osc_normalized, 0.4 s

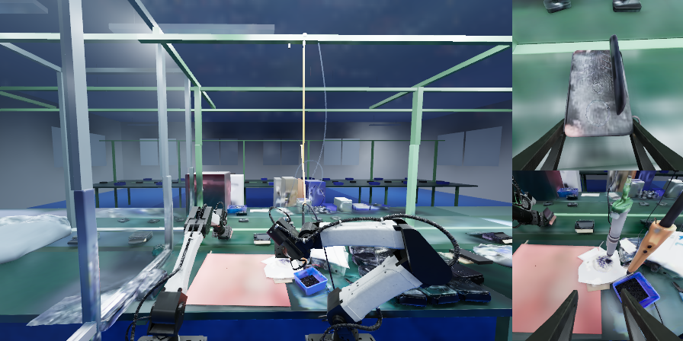R 214 -124 200, 88 0 -47, 0 -100 0, 56. L 647 226 47, 73 -3 -68, -5 -100 0, 79. Camera -417 4 562, 100 -1 -6, -1 -100 0

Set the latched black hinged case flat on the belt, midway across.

[0.000, 0.000, 0.000, 0.000, 0.000, 0.000, -0.20, 0.000, 0.006, 0.005, 0.000, 0.001, 0.011, -0.28]
